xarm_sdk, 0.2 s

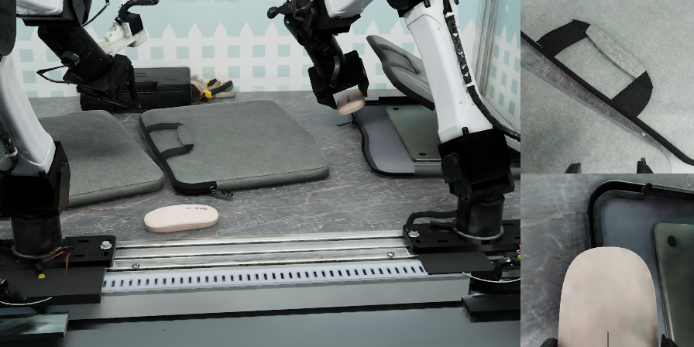R 486 -213 66, 50 -43 -75, -17 -90 40, 57. L 266 207 142, 50 -41 -76, -64 -77 0, 33. Camera -865 74 502, 91 -7 -40, -8 -100 0
right.set_servo_cartesian([486.5, -213.0, 66.2, 151.9, -31.6, 5.1])
right.set_gripper_position(527)
left.set_servo_cartesian([266.2, 206.9, 141.6, -179.8, -40.5, -39.8])
left.set_gripper_position(307)

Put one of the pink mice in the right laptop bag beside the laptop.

right.set_servo_cartesian([491.9, -242.2, 56.3, 152.0, -31.3, 4.5])
right.set_gripper_position(147)
left.set_servo_cartesian([266.3, 206.9, 141.7, -179.8, -40.5, -39.9])
left.set_gripper_position(314)
